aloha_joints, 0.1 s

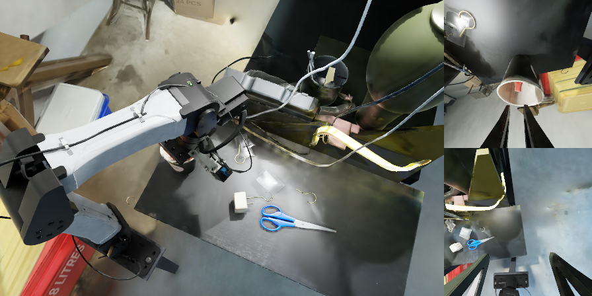R joints -14 76 99 -84 -5 -11, 273 -313 309, 48 -3 -88, -3 -100 1, 92. L joints -23 86 69 -76 -18 80, 243 213 135, 8 30 -95, -97 24 -1, 22. Camera 25 -6 814, 34 19 -92, 48 -88 -1
[-0.401, 1.493, 1.208, -1.329, -0.315, 1.398, 0.24, -0.244, 1.333, 1.720, -1.462, -0.092, -0.197, 1.00]

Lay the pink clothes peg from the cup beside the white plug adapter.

[-0.410, 1.506, 1.192, -1.315, -0.329, 1.424, 0.22, -0.244, 1.333, 1.720, -1.462, -0.092, -0.197, 1.00]
